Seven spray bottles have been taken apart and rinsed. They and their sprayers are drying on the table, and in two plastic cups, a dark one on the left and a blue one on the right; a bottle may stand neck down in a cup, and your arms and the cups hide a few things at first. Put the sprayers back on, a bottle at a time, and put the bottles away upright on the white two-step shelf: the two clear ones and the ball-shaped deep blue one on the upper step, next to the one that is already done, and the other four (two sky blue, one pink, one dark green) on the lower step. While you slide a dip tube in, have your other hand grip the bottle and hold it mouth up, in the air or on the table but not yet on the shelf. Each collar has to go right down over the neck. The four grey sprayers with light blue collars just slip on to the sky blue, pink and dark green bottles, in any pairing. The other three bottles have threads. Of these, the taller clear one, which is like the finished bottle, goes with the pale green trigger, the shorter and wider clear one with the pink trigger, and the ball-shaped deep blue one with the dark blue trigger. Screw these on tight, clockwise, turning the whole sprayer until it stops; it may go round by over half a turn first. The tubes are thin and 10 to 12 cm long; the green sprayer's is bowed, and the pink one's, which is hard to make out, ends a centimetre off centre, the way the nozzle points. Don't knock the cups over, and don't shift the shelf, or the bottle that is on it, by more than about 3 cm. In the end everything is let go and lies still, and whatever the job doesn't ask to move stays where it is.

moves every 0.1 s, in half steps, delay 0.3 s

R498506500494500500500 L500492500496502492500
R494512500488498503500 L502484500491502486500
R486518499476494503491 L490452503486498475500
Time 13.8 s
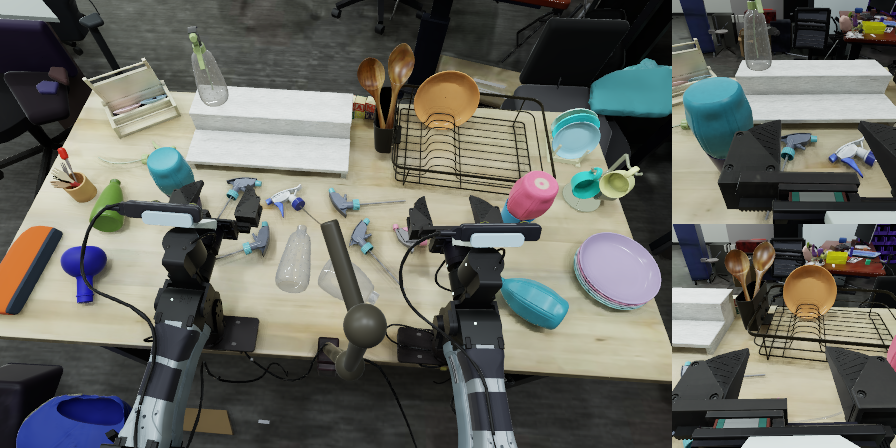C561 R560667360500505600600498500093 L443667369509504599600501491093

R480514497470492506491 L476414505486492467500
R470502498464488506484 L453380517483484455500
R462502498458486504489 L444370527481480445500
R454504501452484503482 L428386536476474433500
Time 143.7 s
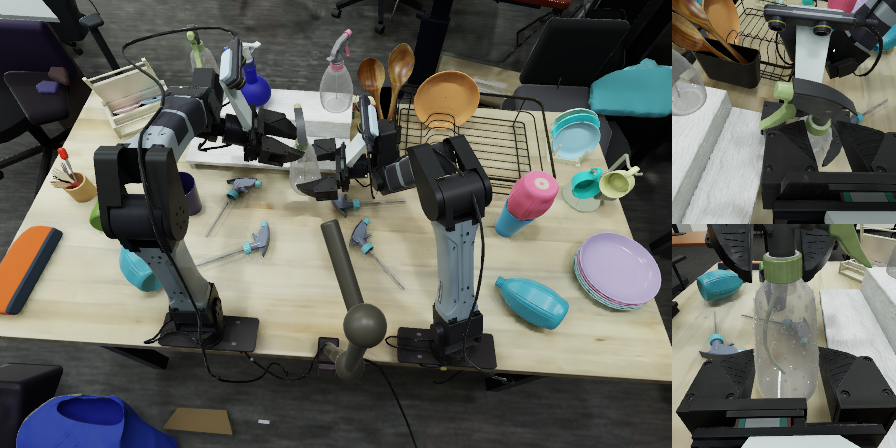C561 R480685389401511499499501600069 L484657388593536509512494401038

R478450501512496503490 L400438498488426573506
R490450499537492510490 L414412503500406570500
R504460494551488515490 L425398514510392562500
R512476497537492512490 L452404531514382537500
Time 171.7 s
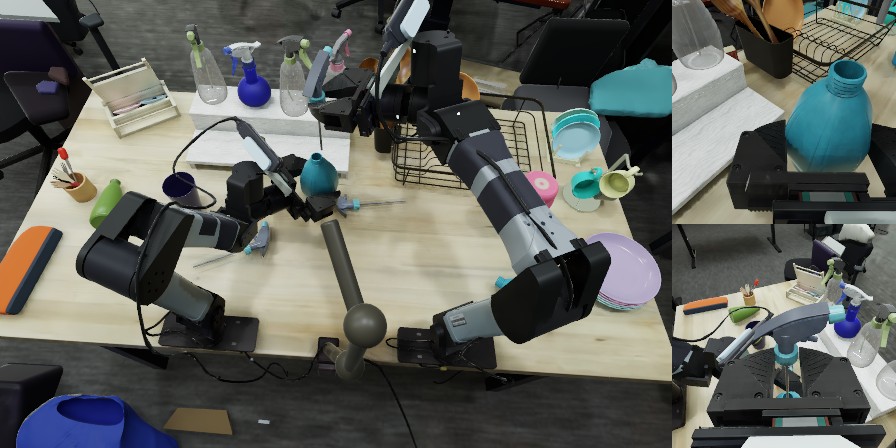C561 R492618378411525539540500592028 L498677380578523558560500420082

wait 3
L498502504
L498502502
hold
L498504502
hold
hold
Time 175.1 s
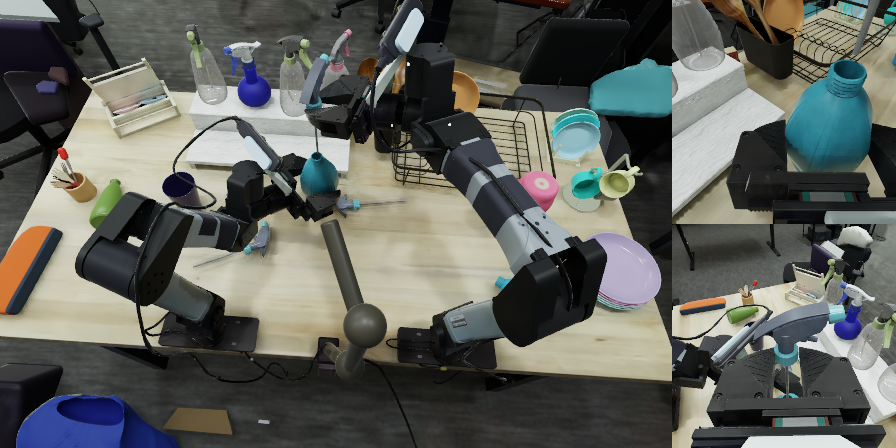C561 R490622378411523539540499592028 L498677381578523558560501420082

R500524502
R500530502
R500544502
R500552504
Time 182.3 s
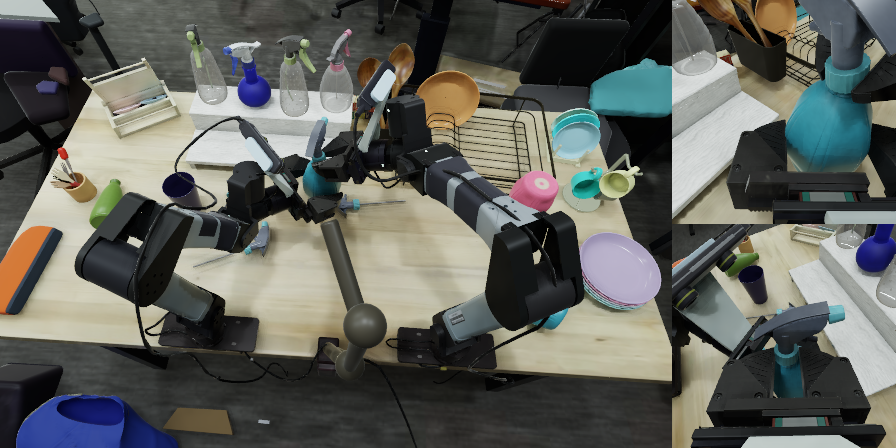C561 R492657377415541532540512591028 L500676379580522556557501418082

R506500492 L489512513494492502490
R504502494 L489514513494492502490
R504506494 L487516513492490502490
R502508496 L487516513492490502490
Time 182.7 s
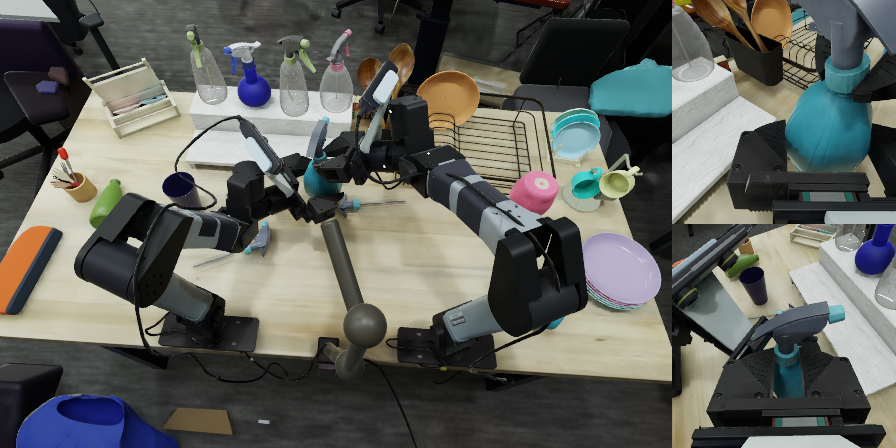C561 R492656376415540533541511591028 L500675378582520554555502417082

R502512498 L487516513492490502490
R500518498 L487516513492490502490
R500522500 L487516513492490502490
R498522502500498500490 L487516513494490502490
R498522504504500504490 L489514513494492502490
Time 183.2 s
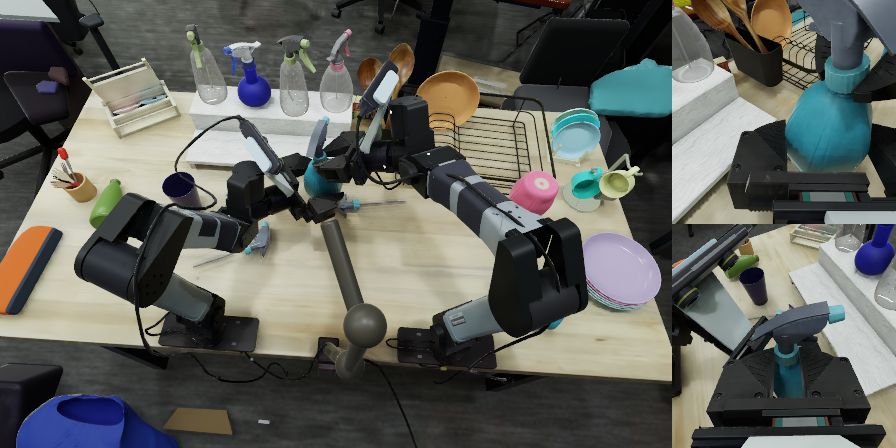C561 R492655376415540533541511591028 L500675378582520554555502416082

R496522504508498506490 L489512513494492502490
R494522506510498507490 L491512511494494500490
R492516508513498509490 L492506508
R491514511513498511490 L494502508
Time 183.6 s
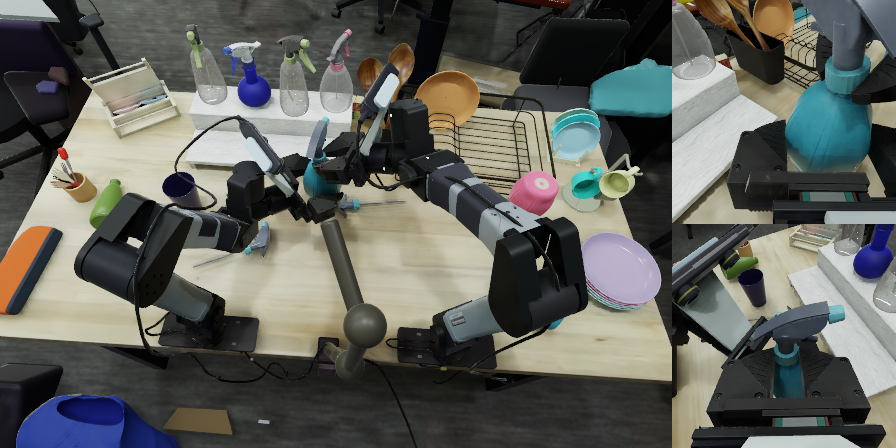C561 R492657376414538534540508591028 L500676379581522555556502417082

R491516513513498511490 L496500506
R491516513511498511490 L498500506
R491516513509498510490
R494514508504500508490 L504496500
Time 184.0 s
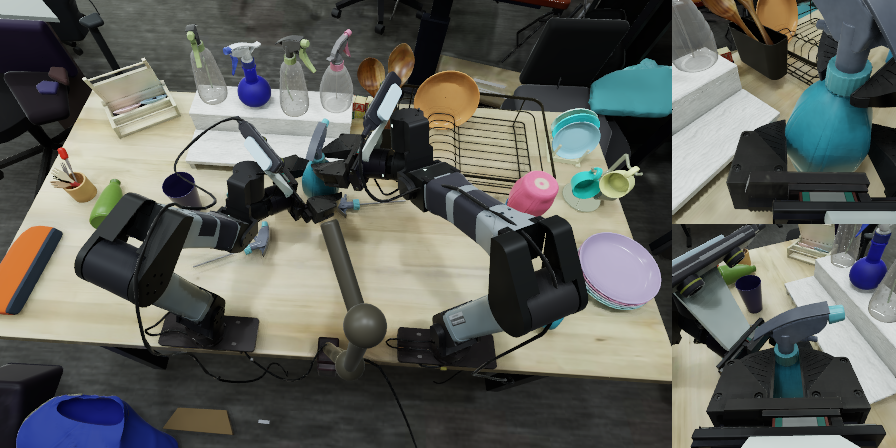C561 R491658377412531537540503592028 L499677379579523556558500418082

R496510504 L506492498
R498506502 L508492496504504500490
R498506502 L508492496504504500490
R498506502 L508492496504504500490
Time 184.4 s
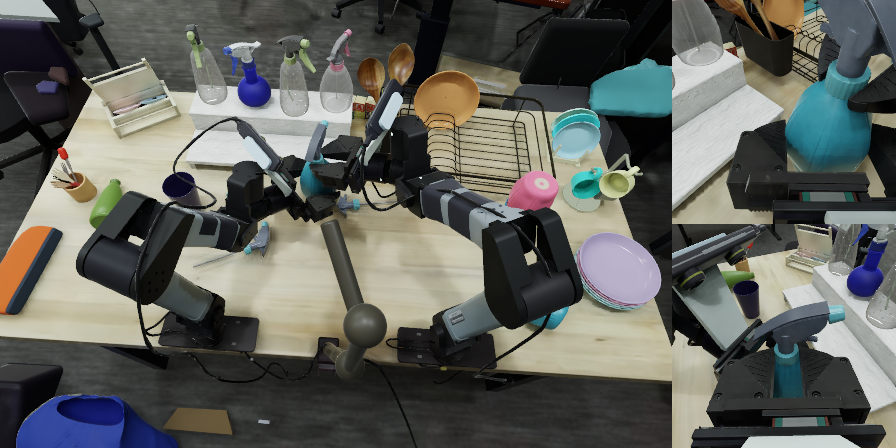C561 R491659378411526538540500592028 L498678380578524558560499420082

R498506502 L508492496504504500490
R498506502 L506492496
R498506502 L506492496
R498506502 L508492496
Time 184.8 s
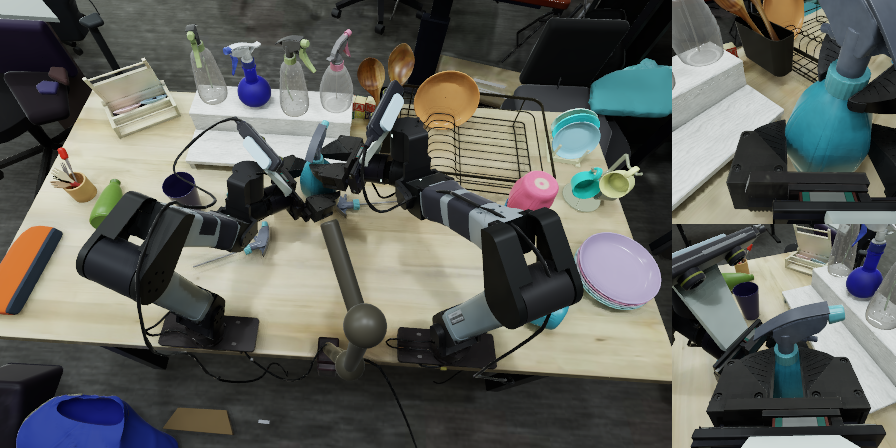C561 R491659378411525539540501592028 L498678380578524558560499420082

R498506500 L508492494504504500490
R500506500 L508492494504504500490
R500506500 L508492494504506500490
R500506500 L508492494504506500490
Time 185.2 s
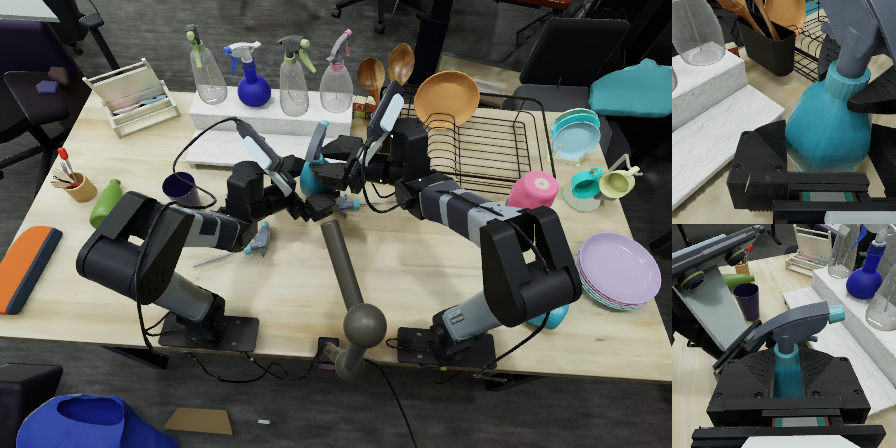C561 R490659379411524538540500592028 L498678381577524559561499420082

R500506500 L508494494504506500490
R500506500 L508494494
R500506500 L506494496
R500506500 L506494496
R500506502 L504494496
R502506502 L506494496
R502504502 L504494498
R502506502 L504494498
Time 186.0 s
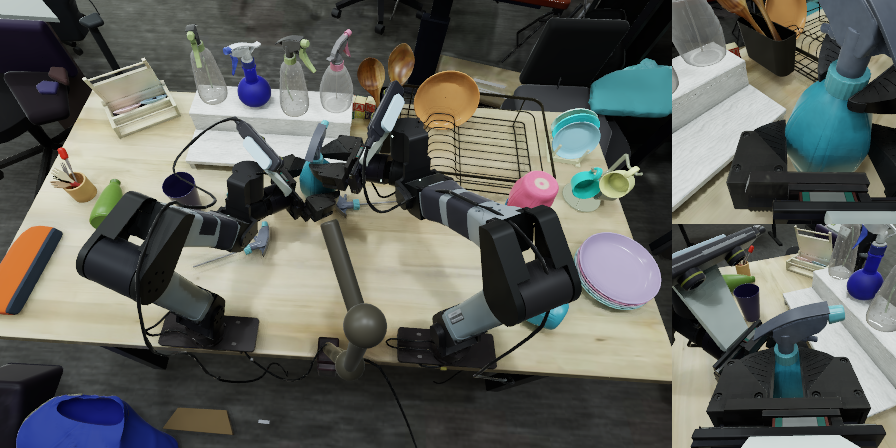C561 R490659379411524538539500592028 L498678381577524559561500420082

R502506502 L504494498
R502504502 L504494496
R502504502 L504494498
R500504500 L504494498
R500502500500500500490 L504494498
R500500500 L504494498
R500500498498498500490 L504494498
R503504490498494500514 L502496498
R507508482496492498506 L500498500500500498490
R522512473492492494512 L483508509490488501490
R540512464490492495500 L461522520480476503490
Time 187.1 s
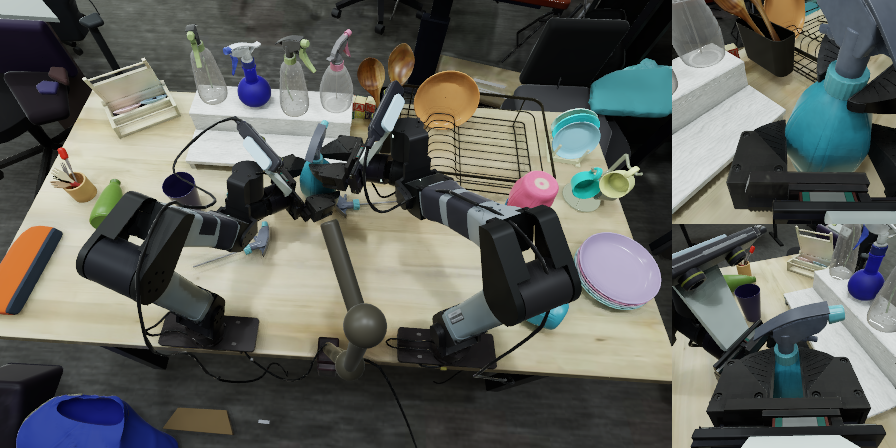C561 R490659378410523537539501592028 L498678381578524558560500420082

R574526462481502487510 L422518539476456505490
R602542462473514480507 L387514557472438506490
R630562462460526468517 L342500575476418503490
R638552464464532462514 L322524571466412500490
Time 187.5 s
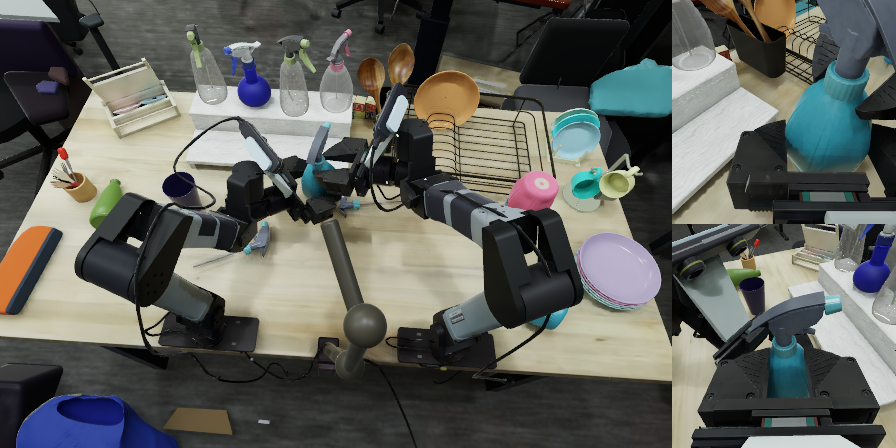C561 R493661377410526535537503593040 L499678379580524555557500418082

R641548450461532456522 L308526571470408496490
R643532440463530454515 L308536569472408494490
R638508426467522452520 L310548571473410492490
R637490416471516450513 L310552573475412489490
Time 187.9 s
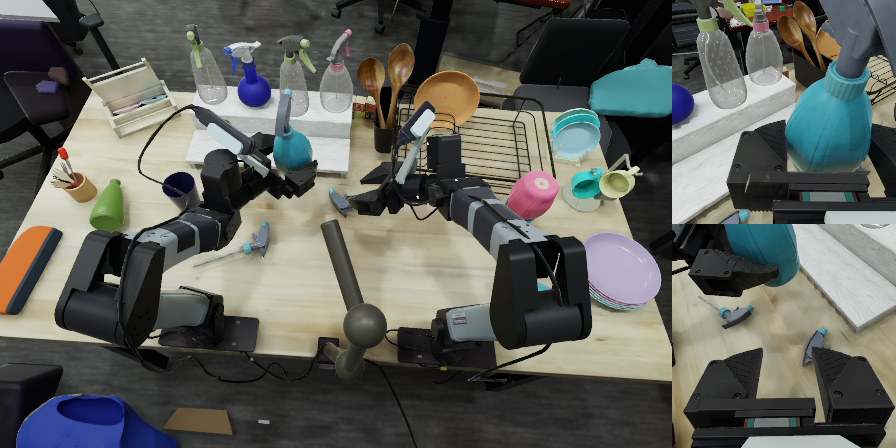C561 R515677369422552536553524581063 L480661390560513579579503439082

R632478402473508446513 L312562581477414491490
R632474390473500442506 L317574587480416493490
R632468386476488437500 L327596588478422495490
R638464388478480433500 L331610588478424497490
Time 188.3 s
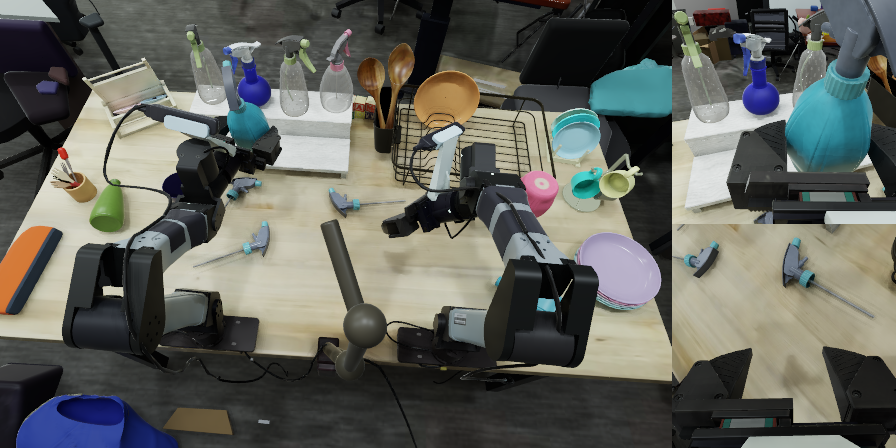C561 R538684355442577528572531563088 L455653403527507596596500473082

R646464399482470429500 L349626581476434499490
R657466411484462425500 L366638572476442499490
R677472441489454420500 L397646554474456498490
R695478471493450416500 L422652541472466496490
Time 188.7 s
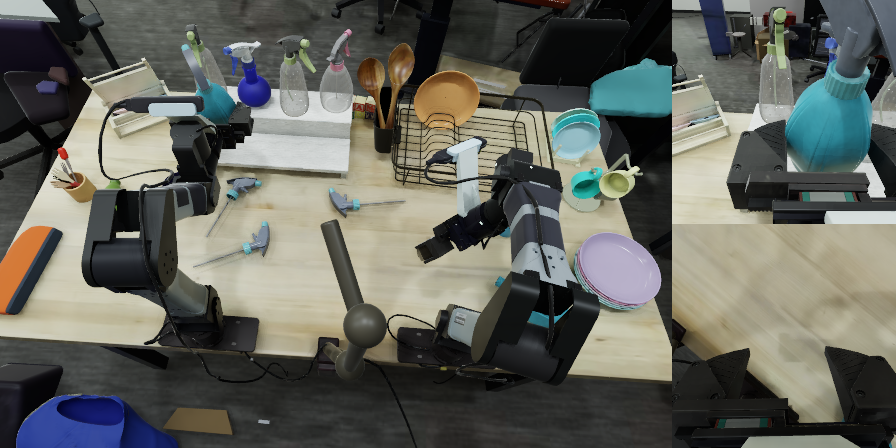C561 R558683337466593510579523557092 L434657420496505600600500504082

R703490484491450418500 L445646519472476496490
R706500494487450423500 L458640504472482496490
R680510491486460437500 L463632490470482494490
R649520485485468449500 L465624482468482494490
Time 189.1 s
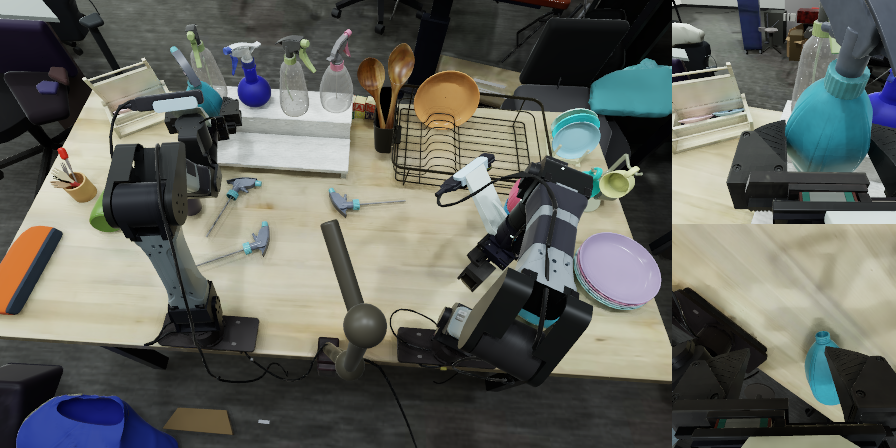C561 R580683324496600493574508567092 L423668432482506598598500518082

R597516488492480466500 L467618478466482494490
R558510493499490480500 L467624476464482494490
R541494508505494484500 L466624474462482494490
R533486516509496485500 L466624474462482494490
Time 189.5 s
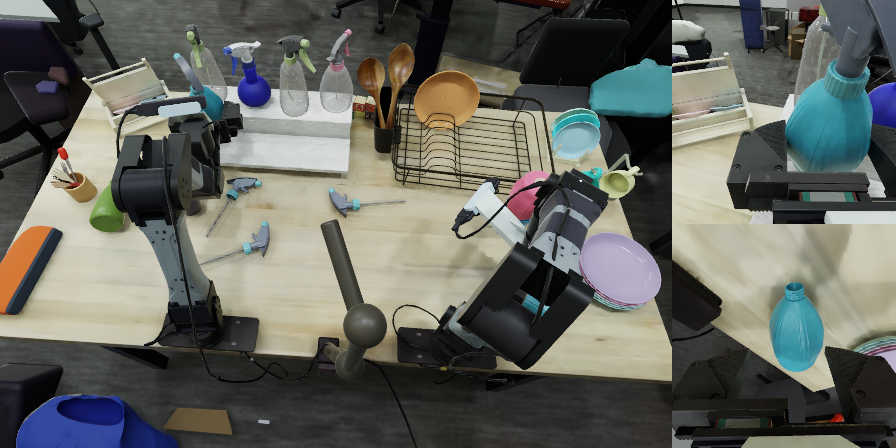C561 R601689318518596481563504577092 L422673435482506598598500518082

R533482522511496485500 L466624474462484494490
R531480522511498485500 L466624474462482494490
R531480522511498485500 L466624472460482494490
R529480522511498485500 L466624472460484494490
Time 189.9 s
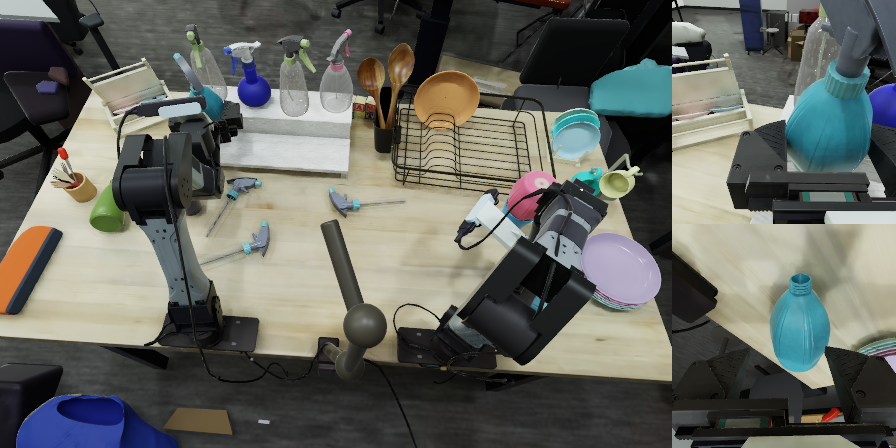C561 R603692315520595477562506578092 L422673435482505598598500518082

R527480522511498485500 L468624472460484494490
R523480519509498487500 L470622474460484494490
R517482515508498492500 L474620473458486496490
R511488509506500494500 L478620473456488499490
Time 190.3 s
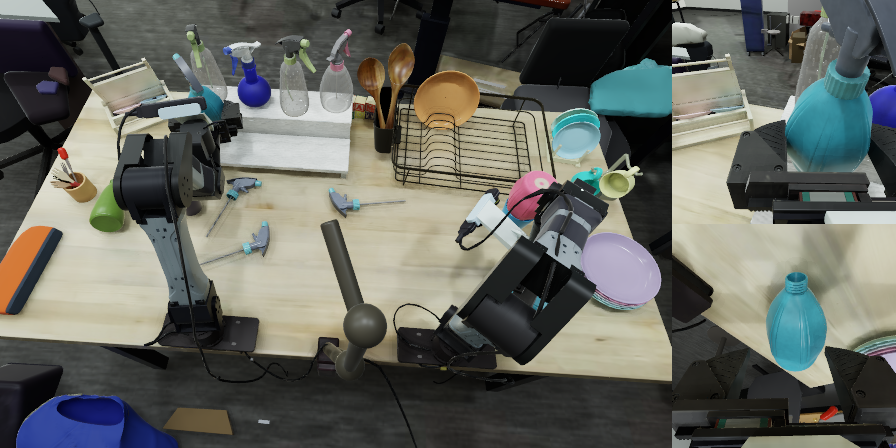C561 R604692316521595478561505579092 L422673435481504598598500519082

R504494504 L480620473456490499490
L482620475456492499490
L487616477456494499490
L489614479454496499490
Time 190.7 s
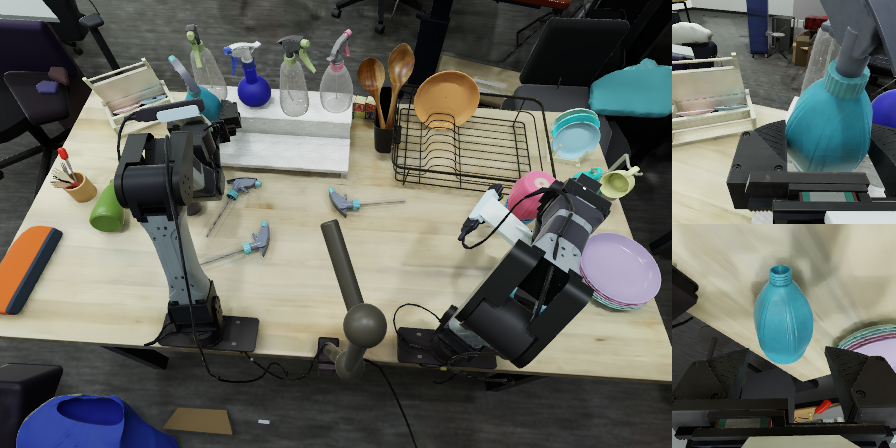C561 R607689318526595482561498579092 L420673435478503597597497522082

L489614479454496499490
L489612479456496501490
L489610479456496501490
L489604481458496500490
L489598481460496500490
L491588483462496500490
L491580484466498500490
L493572484468498500490
L493562486470500500490
L495558488470500500490
L495554488472500500490
L497558488472500500490
L499560488470502500490
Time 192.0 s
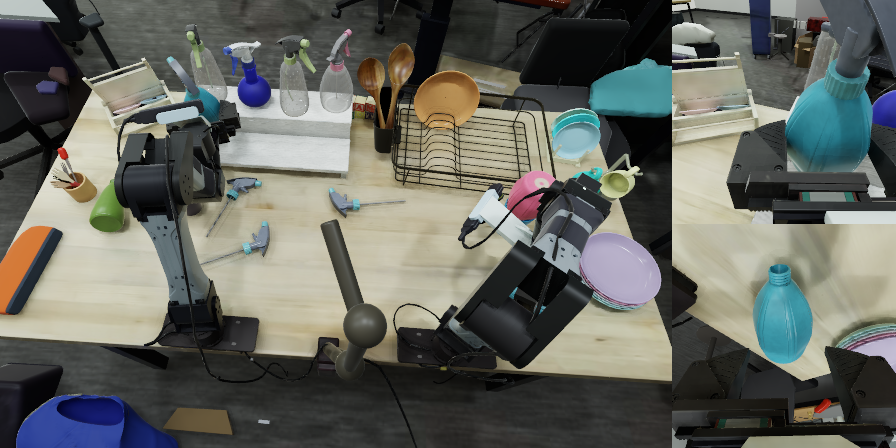C561 R607689318526595482561498579092 L420673434477502597597497523082

L499568486468502500490
L499576486466502500490
L499582484464502500490
L497590482462502500490
L497596482460500500490
L497604480456500501490
L499608480456502501490
L499612480454500501490
L499614480454500501490
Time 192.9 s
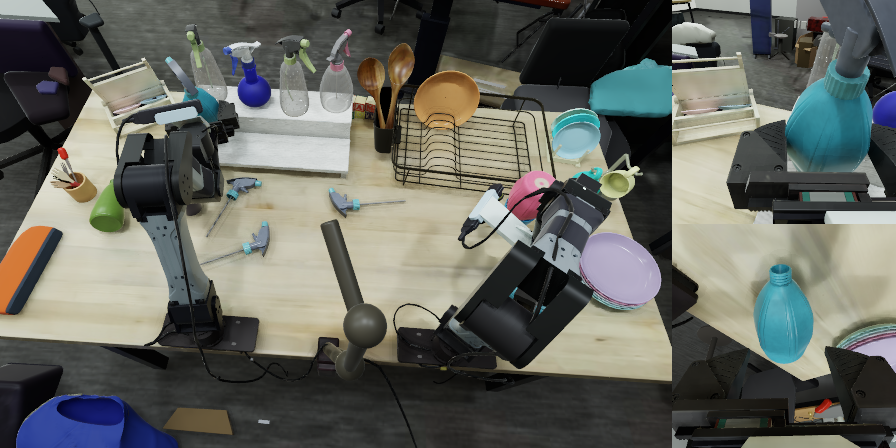C561 R607689318526595482561498579092 L419673434477502597597497523082

L497614480454500501490
L497614480454500501490
L499614480454500501490
L499614480454500501490
L497614480454500501490
L499614480454500501490
L499614480454500501490
L499614480454500501490
L499614480454500501490
L499612480454500501490
L497610480456500501490
L497604480458500500490
L499596482460500500490
L499588484462500500490
L499580484464500500490
L499570486468500500490
L499562488470500500490
L499558488470500500490
L499554488472500500490
L499556488472500500490
L499558488470500500490
L499566488468500500490
L499574486466500500490
L499582484464500500490
L499590484462500500490
L499596482460500500490
L499604482458500500490
L497608480456500499490
L497614480454500499490
L497614480454500499490
L499614480454500499490
L499614480454500499490
L497614480454500501490
L497614480454500501490
L499614480454500499490
L497614480454500499490
L497614480454500501490
L499614480454500501490
L499614480454500499490
L497612480456500499490
L497608480456500501490
L499602482458500500490
L499596482460500500490
L499588484462500500490
L499578486466500500490
L499570486468500500490
L499562488470500500490
L499558488472500500490
L499554490472500500490
L499556488472500500490
L499560488470500500490
L499566488468500500490
L499574486466500500490
L499582486464500500490
L499588484462500500490
L499596482460500500490
L499604482458500500490
L499608480456500499490
L499612480454500499490
L499614480454500499490
L499614480454500501490
L499614480454500501490
L499614480454500499490
L499614480454500501490
L499614480454500501490
L499614480454500499490
L499614480454500499490
L499614480454500499490
L499614480454500501490
L499556488478500499490
L502498498500500500490
L500498492494500498490
L501496486488502499490
L503496478478502499490
L502494472470504500490
L508496473468504500490
L513490477472506500490
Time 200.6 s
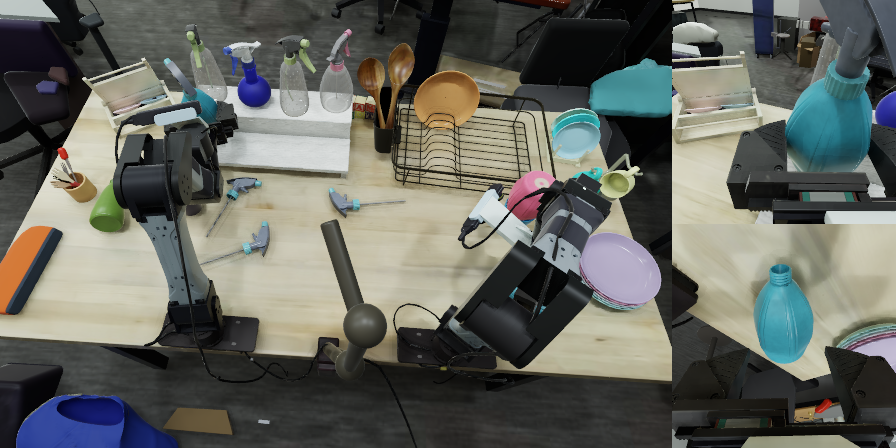C561 R607689318526595482561498579092 L418674433475504597597497525082

L517502485480508499490
L516514493486508499490
L516522501494508500490
L518528507498508500490
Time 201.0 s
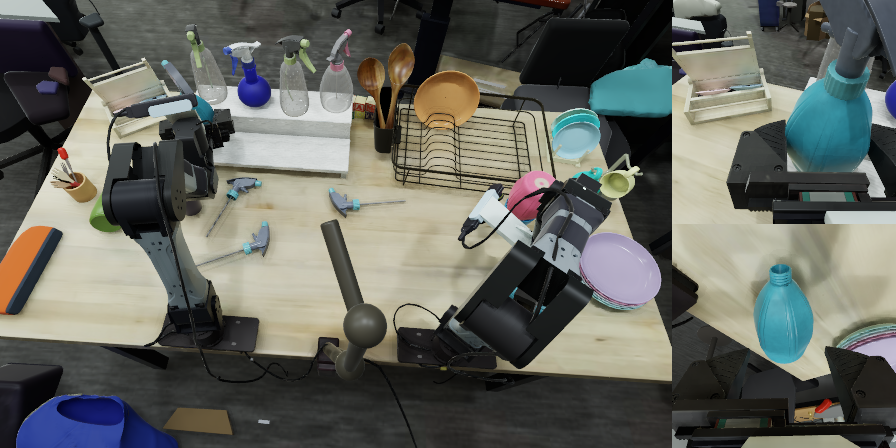C561 R607689318526595482561498579092 L416676430474517595596500527082

L519534511500508500490
L519524515504508500490
L519500517510508501490
L521498515510508501490
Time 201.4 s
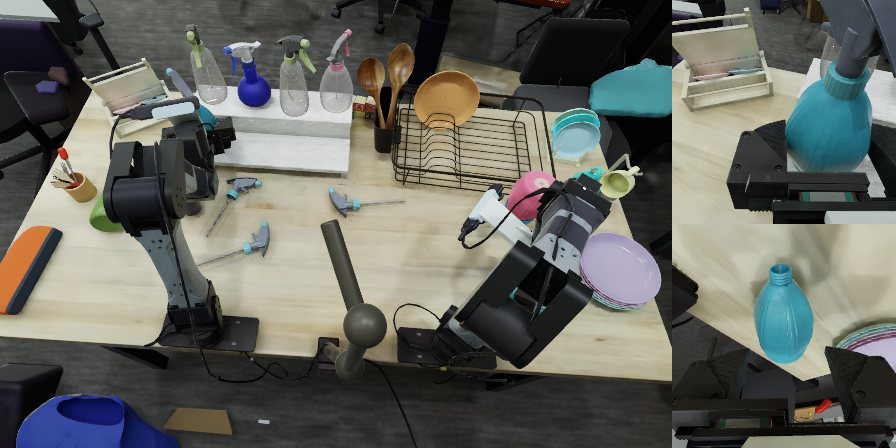C561 R607689318526595482561498579092 L416684428474526593596502527082

L521502511506508500490
L522508507502508498490
L522510505498508498490
L522510503494508498490
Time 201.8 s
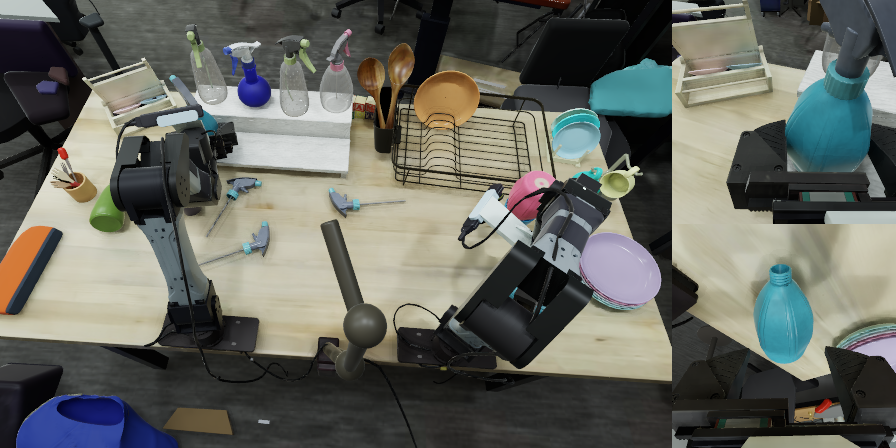C561 R607689318526595482561498579092 L416687430473522594596502527082

L522512503494508498490
L522512503494508498490
L522512503494508498490
L520512501494508498490
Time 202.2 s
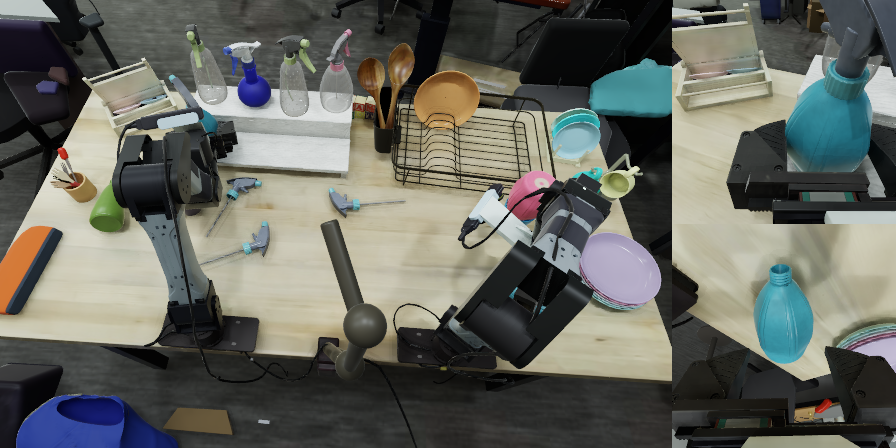C561 R607689318526595482561498579092 L415687430473519594596502527082

L516512501494506498490
L514512501494506498490
L514512501494506498490
L514512501494506498490
L512512499494506498514
L512512499494504498512
L512510499494504496511
L506494502
L496474504510498499500
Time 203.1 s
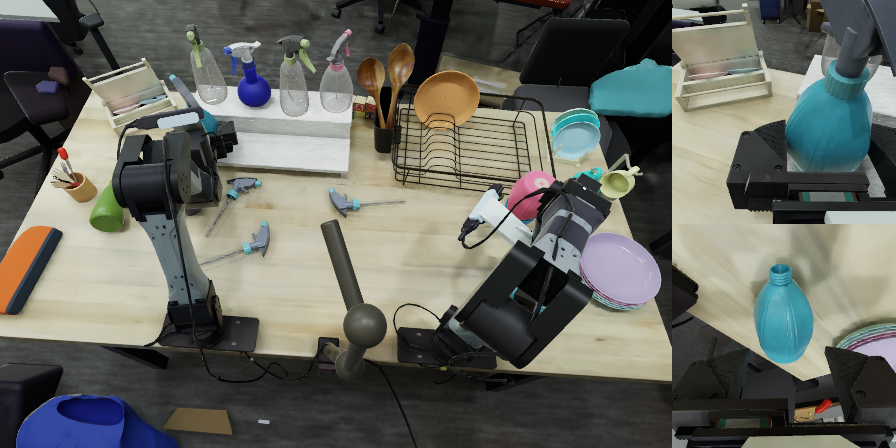C561 R607689318526595482561498579092 L416688430474521594597502526087

L490466507514496501500
L490470505508496502500
L492478500502498500500
L494470498
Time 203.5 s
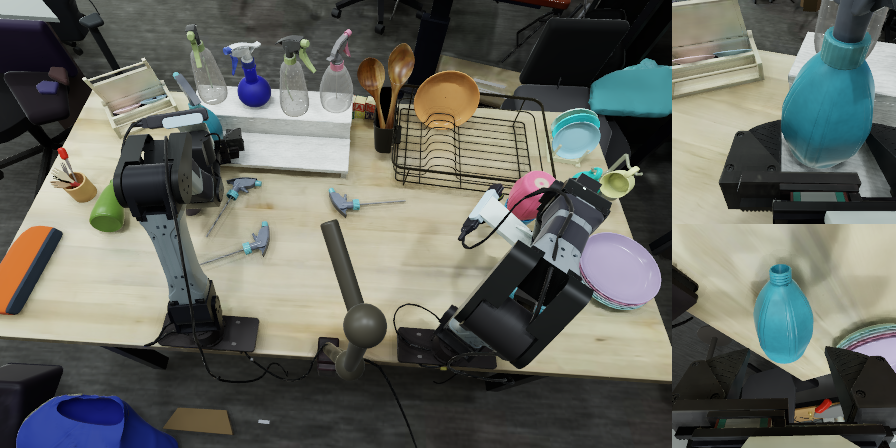C561 R607689318526595482561498579092 L418693429477528593597503523092

L494458498498498500500
L495430490502496500500
L495412482506494502500
L500416458506494504500
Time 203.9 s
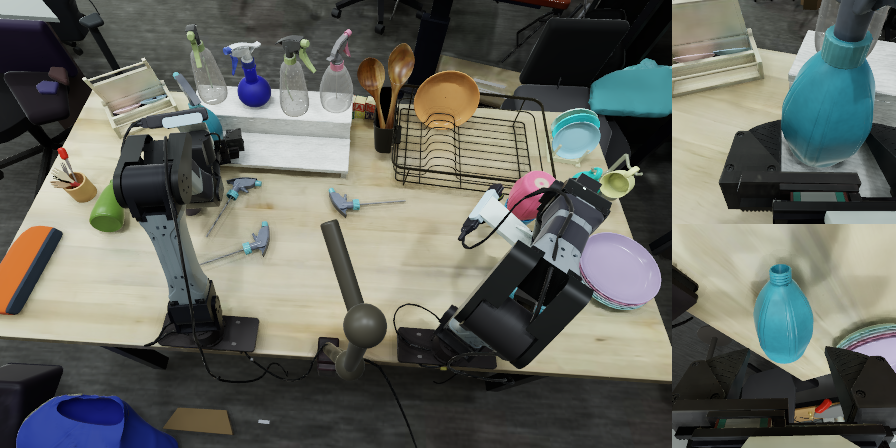C561 R607689318526595482561498579092 L418693429477529593597503523092

L504436432504494506500
L532482404485506513496
L558512392471520520500
L579530387456536531485
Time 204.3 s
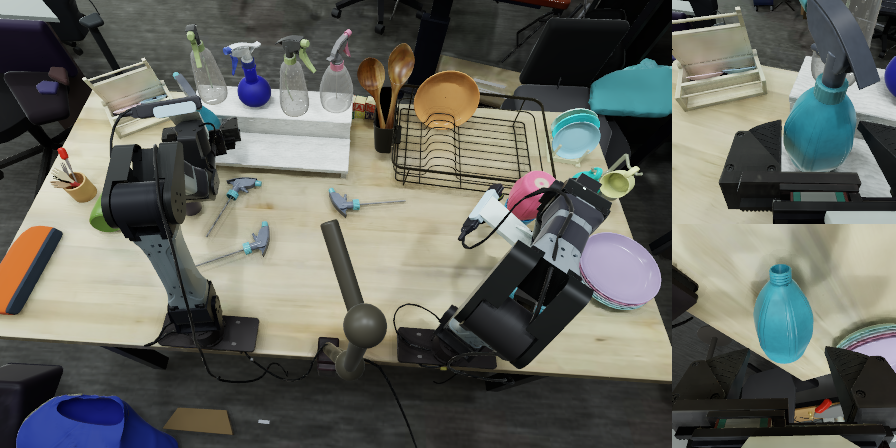C561 R607689318526595482561498579092 L419680426477526594597502524092

L591540384446548537488
L595550380440556542479
L593560374434560544484
L580576361426560544481
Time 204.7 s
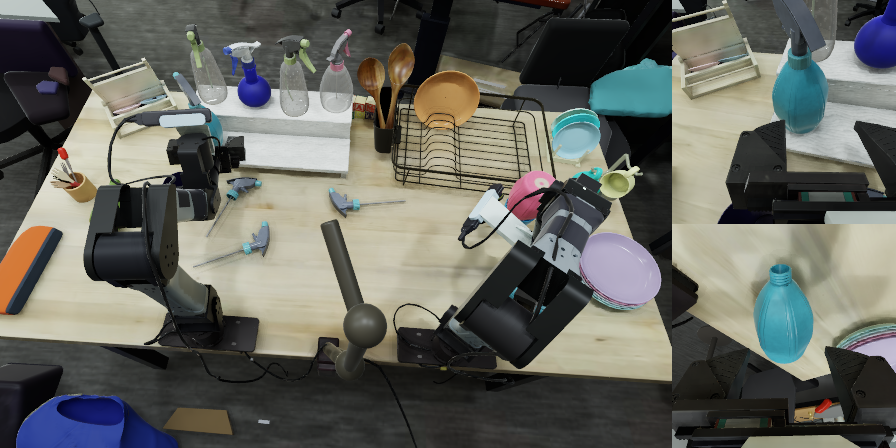C561 R607689318526595482561498579092 L428678410484534593598512513080

L568584354422560545489
L551574349418558541491
L539560343418556539500
L523548340416552539500
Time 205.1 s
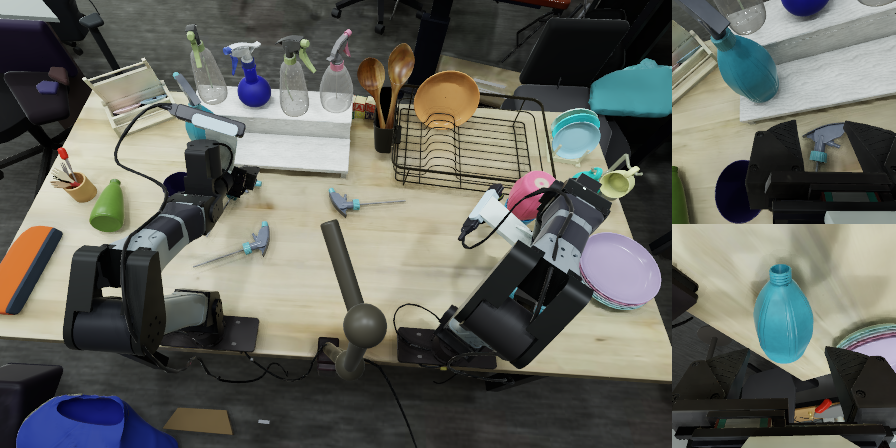C561 R607689318526595482561498579092 L443682393501556583593529479054

L508540335412550541500
L493532342410548543500
L479526351409544547500
L475524375413544551500
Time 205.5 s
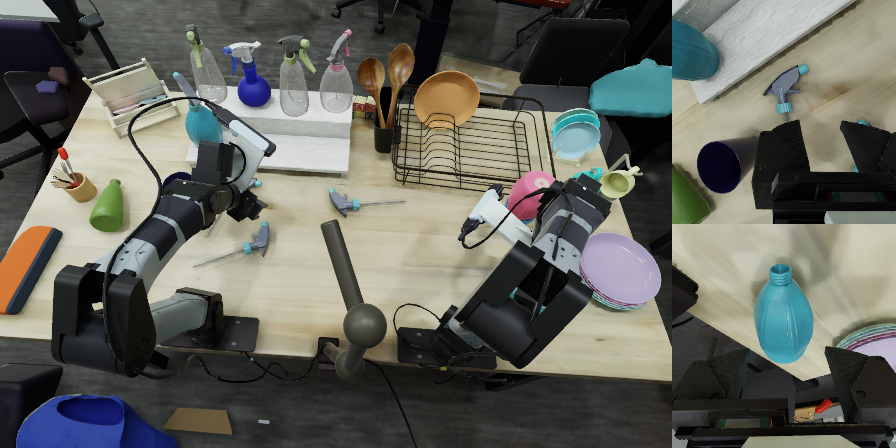C561 R607689318526595482561498579092 L450688377508580560579531447048

L474518397419544553500
L482518427433540550500
L487518451445538545500
L496516468462526532500
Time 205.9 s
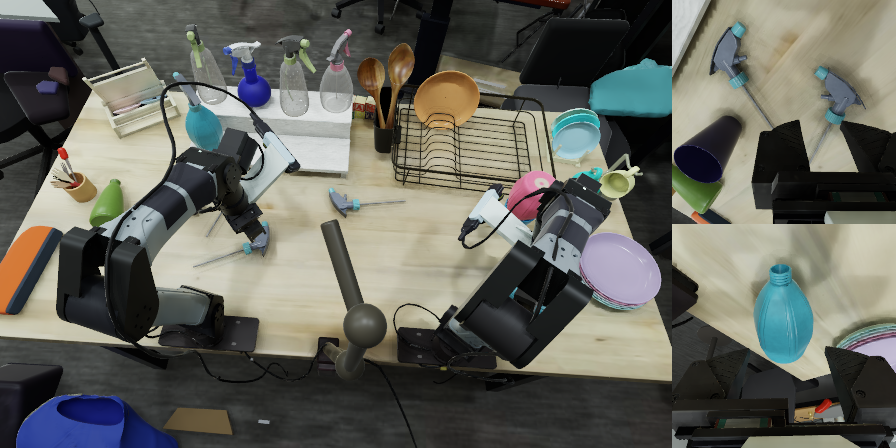C561 R607689318526595482561498579092 L453693359498598518556516418048

L503514482473516520500
L497502484485508513500
L491494484488504509500
L485490483490502509500
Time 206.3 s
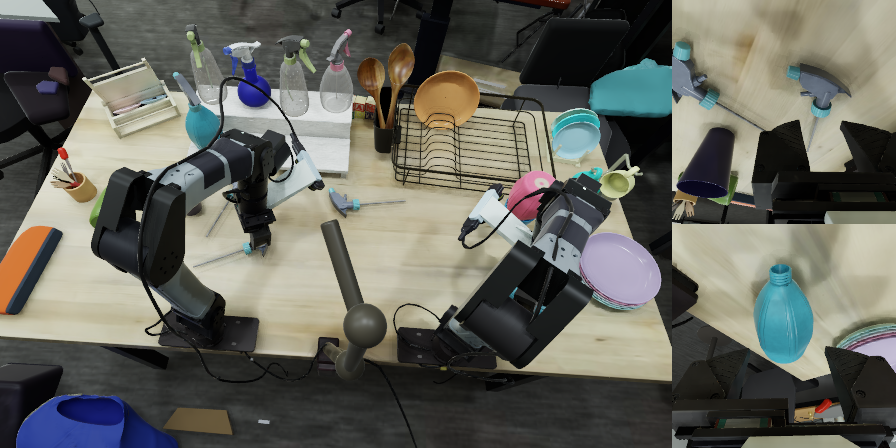C561 R607689318526595482561498579092 L456698355482598496539503408048

L485490483492502508500
L485490481490502509500
L483490481490502509500
L485490483492502506500
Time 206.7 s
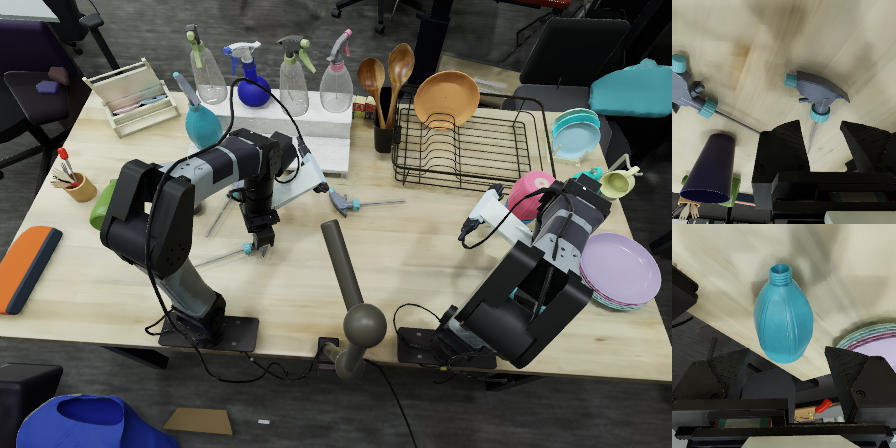C561 R607689318526595482561498579092 L457699355481598494537501407048

L489494485492502506500
L491496488494502504500
L496498494
hold
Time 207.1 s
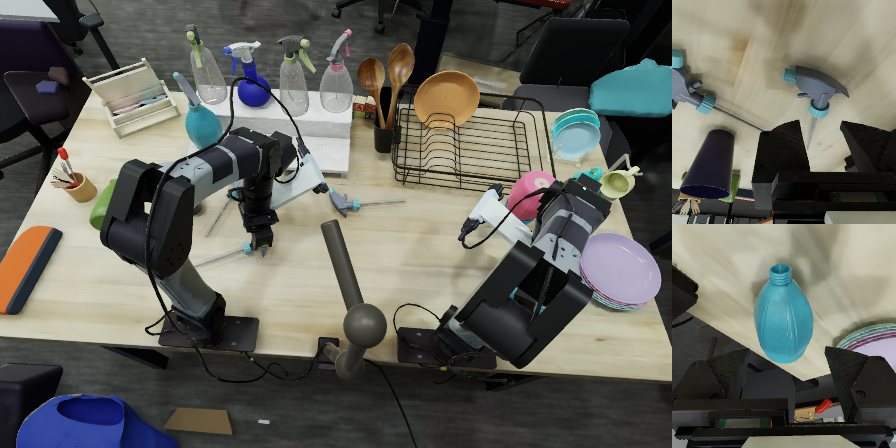C561 R607689318526595482561498579092 L456698354479597492537501407048

hold
hold
hold
R518506507502494494500 L500506500
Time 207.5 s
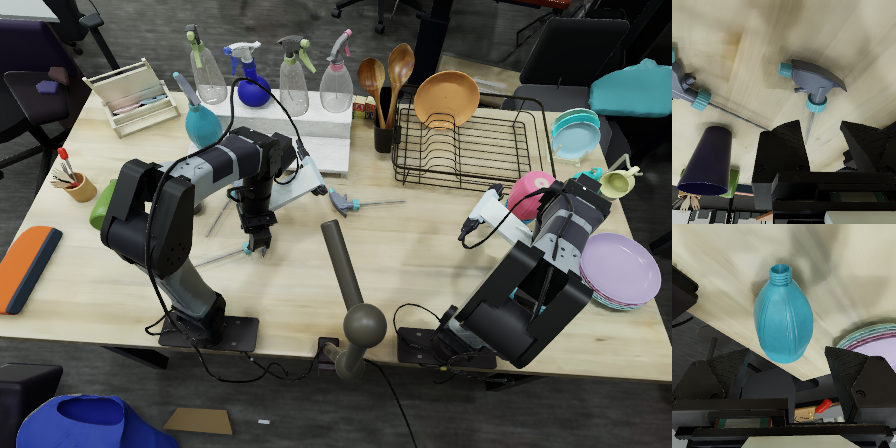C561 R607689318526595482561498579092 L455698353477597490536499407048

R535510514503490486500 L500512498502500500500
R539530512505490486500 L496526496504502500500
R534552502503492488500 L494538494506502500500
R526564494502494494500 L490548493506502498500
R524564495502494496500 L492548498508502498500
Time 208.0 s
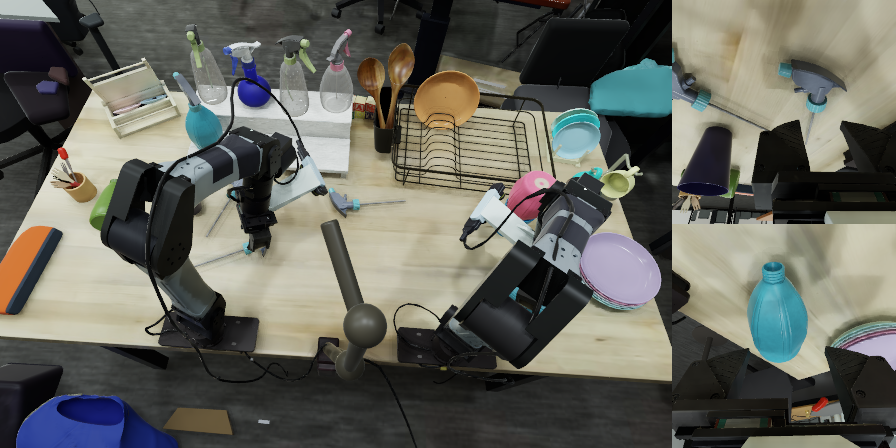C561 R609690319529594484560495580092 L455698353477597490536499407048

R522558497502496496500 L494546506510500495500
R518556495500498498500 L496542508510500495500
R512548493 L497536510508500496500
R508542492500500500500 L496532508508500498500
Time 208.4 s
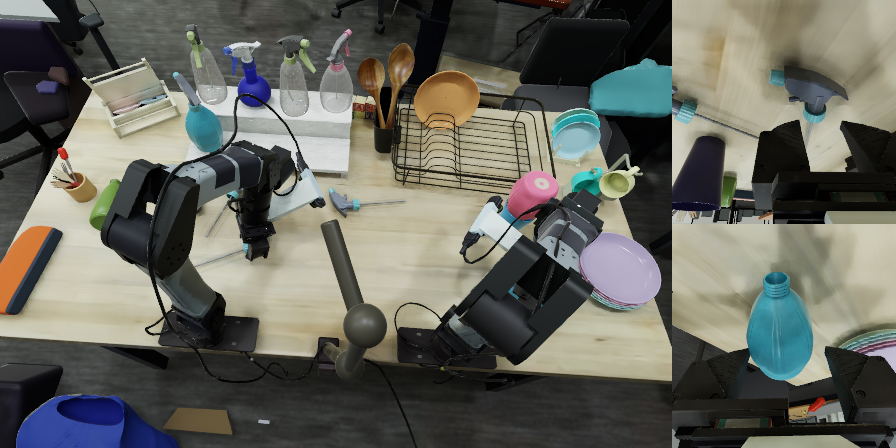C561 R612698317531594484559494581092 L453705350476596490534499406048

R495532484496502502500 L496524506506498498500
R485526479494504506500 L494520504
R483520483494502506500 L494516502
R485516487496502504500 L494512502
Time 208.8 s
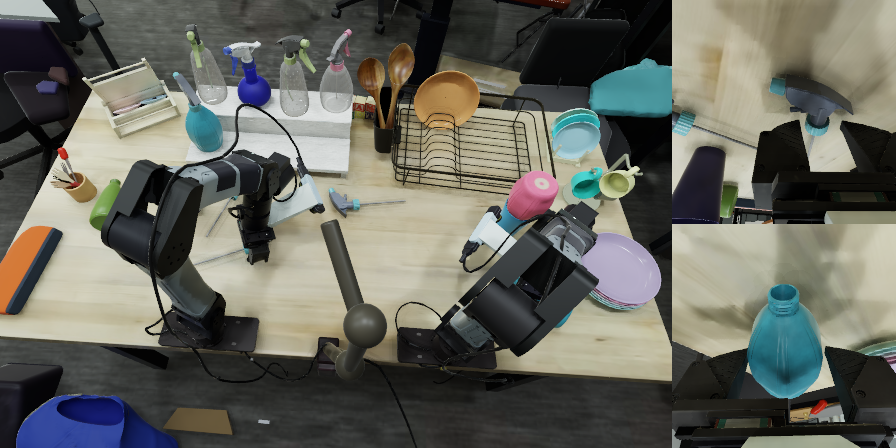C561 R613704316531594484559495580092 L453709350477597492533500406048

R487514489 L494512500
R487514489 L494510498
R489514491 L494510498
R490512493 L494508498
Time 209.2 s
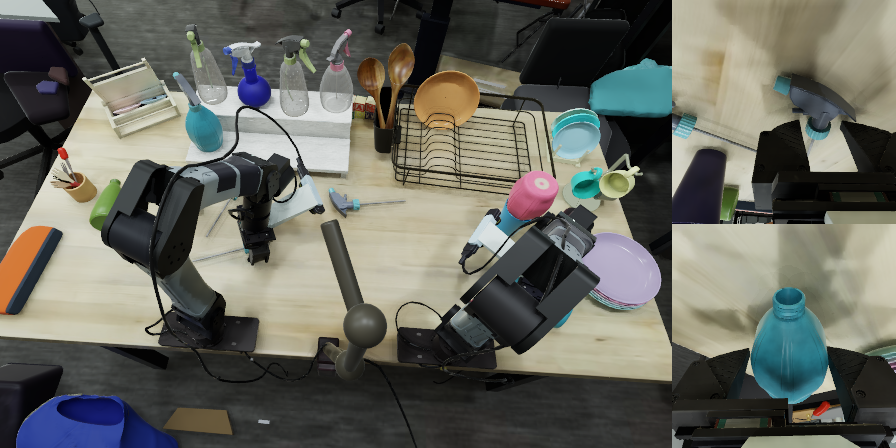C561 R613706314530594482560496580092 L453710351477597494533502406048

R494510494 L498504500
R496506496
hold
hold
